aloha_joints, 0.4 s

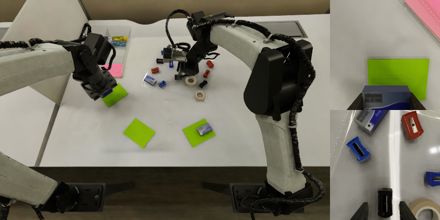R joints 21 144 128 -63 -26 -66, 466 -56 37, -1 47 -89, 100 -1 -1, 38. L joints -16 107 74 -48 -13 -56, 369 246 54, 21 17 -96, 66 -75 1, 51. Camera 59 -7 541, 42 2 -91, 0 -100 -3
[-0.276, 1.859, 1.292, -0.841, -0.230, -0.983, 0.54, 0.359, 2.518, 2.228, -1.104, -0.451, -1.153, 0.40]

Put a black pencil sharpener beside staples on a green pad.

[-0.273, 1.890, 1.266, -0.797, -0.239, -0.973, 0.42, 0.358, 2.505, 2.147, -1.025, -0.441, -1.147, 0.39]
